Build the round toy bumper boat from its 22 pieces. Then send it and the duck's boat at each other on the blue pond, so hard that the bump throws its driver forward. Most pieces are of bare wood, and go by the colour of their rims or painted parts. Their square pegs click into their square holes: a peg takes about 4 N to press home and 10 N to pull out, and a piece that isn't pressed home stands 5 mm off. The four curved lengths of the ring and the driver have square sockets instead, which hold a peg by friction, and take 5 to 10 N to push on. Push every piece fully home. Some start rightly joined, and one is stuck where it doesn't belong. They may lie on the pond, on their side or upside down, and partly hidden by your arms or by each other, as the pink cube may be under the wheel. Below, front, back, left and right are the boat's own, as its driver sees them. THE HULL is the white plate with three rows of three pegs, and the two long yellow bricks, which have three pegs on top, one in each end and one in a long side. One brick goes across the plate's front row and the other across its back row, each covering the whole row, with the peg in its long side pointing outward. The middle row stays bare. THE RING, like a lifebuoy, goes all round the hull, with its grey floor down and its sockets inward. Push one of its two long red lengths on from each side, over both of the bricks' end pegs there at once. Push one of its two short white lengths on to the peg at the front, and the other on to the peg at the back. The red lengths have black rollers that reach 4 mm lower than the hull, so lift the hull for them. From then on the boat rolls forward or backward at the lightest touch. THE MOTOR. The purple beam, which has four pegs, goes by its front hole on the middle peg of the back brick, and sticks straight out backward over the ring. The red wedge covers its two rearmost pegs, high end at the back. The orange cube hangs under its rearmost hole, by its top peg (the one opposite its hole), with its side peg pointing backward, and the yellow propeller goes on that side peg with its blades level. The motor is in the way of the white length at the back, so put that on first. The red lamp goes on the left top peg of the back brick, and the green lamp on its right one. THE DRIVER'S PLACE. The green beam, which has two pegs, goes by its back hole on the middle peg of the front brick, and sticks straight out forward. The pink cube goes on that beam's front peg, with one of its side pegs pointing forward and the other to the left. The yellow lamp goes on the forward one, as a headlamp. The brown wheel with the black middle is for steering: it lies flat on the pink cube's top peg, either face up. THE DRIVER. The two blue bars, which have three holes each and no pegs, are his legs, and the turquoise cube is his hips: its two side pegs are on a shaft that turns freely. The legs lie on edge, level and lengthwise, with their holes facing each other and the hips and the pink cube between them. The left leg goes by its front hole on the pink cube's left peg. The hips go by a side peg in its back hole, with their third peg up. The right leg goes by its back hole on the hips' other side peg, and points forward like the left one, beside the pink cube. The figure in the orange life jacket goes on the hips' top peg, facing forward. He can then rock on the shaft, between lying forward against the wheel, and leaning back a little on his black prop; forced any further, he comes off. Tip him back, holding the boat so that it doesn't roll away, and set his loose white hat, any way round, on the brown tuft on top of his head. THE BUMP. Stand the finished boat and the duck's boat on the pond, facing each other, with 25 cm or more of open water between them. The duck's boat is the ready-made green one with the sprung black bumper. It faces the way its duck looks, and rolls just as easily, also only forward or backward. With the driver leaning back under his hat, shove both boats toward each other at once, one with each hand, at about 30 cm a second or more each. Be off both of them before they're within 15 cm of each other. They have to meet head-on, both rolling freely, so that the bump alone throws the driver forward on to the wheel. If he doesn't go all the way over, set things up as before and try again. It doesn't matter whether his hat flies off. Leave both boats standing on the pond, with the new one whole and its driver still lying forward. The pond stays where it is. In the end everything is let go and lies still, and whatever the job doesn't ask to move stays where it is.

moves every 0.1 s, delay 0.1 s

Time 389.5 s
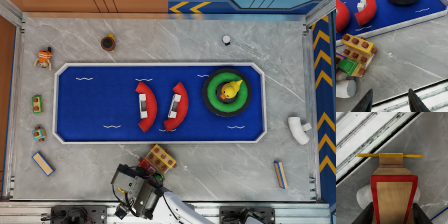C585 R474703208476596484421491560053 L510693194519570569596502471052

R514496486496500495500
R514496486496500495500
R516485490496500496500
R518473494496501496500
R523461504496506496500
R527452512497511495500
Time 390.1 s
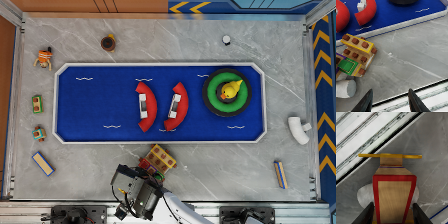C585 R473699208475596485421489560053 L510693194519570569596502471052

R538455529496523493500
R547463540494532491500
R556475546492540489500
R561482547491544489500
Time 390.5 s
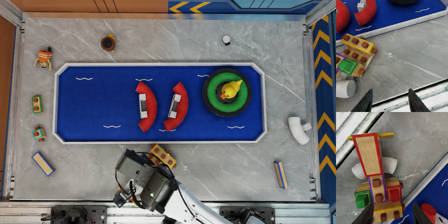C585 R478688222471595492435487575053 L510693194519570569596502471052

R564486543491546490500 L497496510497500504516
R564486541491546492500 L495491520495501507516
R566487538491547494500 L489487536490503512509
R567487536492548495500 L482485546486505516500
